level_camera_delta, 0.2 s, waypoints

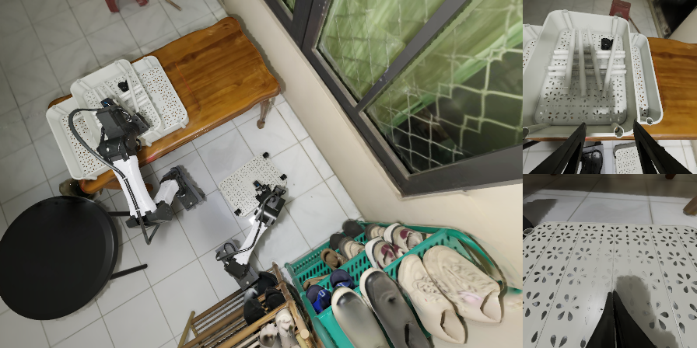R -39 1330 181, -57 58 59, 73 4 68, 0. L -491 776 358, -30 70 64, 85 -10 51, 59. Camera 1402, 0 98 19, 100 0 0

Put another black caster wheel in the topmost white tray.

R499525484489503494500 L537522461490516501501
